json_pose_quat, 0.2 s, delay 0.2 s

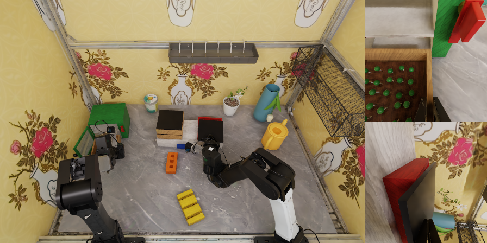R 441 -70 106, 98 -10 -14, 14 -4 99, 0. L 422 384 48, 74 7 -67, 8 -100 -1, 7. Camera -130 61 894, 65 0 -76, 0 -100 0
{"right": {"position": [0.441, -0.070, 0.106], "rotation": [0.478, 0.568, 0.499, 0.447], "gripper": 0.000}, "left": {"position": [0.422, 0.384, 0.048], "rotation": [0.022, -0.914, -0.036, -0.403], "gripper": 0.007}}

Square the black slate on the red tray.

{"right": {"position": [0.432, -0.068, 0.119], "rotation": [0.475, 0.568, 0.503, 0.445]}, "left": {"position": [0.430, 0.385, 0.045], "rotation": [0.024, -0.918, -0.039, -0.393], "gripper": 0.000}}
